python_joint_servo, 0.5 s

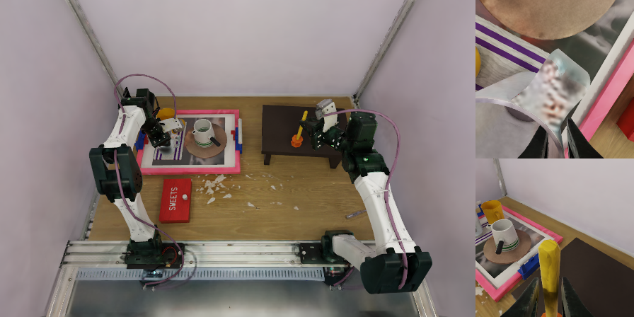R joints 3 60 59 -20 -34 -12, 330 -193 323, 75 59 -30, 62 -78 0, 10. L joints 3 109 95 -69 12 64, 389 290 123, 12 -20 -97, -88 -47 -1, 6. Camera -173 16 950, 51 0 -86, 0 -100 0
right.servo_j([0.054, 1.053, 1.034, -0.347, -0.589, -0.217])
right.gripper.move(0.010)
left.servo_j([0.052, 1.909, 1.658, -1.206, 0.204, 1.120])
left.gripper.move(0.006)

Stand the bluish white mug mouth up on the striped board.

right.gripper.move(0.000)
left.servo_j([0.050, 1.906, 1.588, -1.130, 0.204, 1.118])
left.gripper.move(0.000)
